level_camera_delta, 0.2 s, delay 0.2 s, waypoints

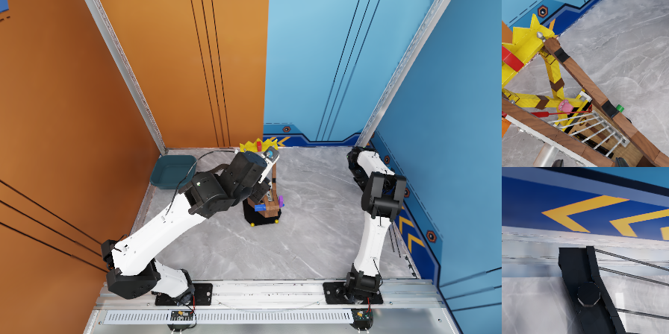R 547 802 506, 62 73 -29, -5 -34 -94, 48. L 25 501 382, 41 59 69, 73 25 -64, 32. Camera 876, -1 76 64, 100 1 0

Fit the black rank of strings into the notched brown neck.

R518524488498499499501 L500500500500500500501
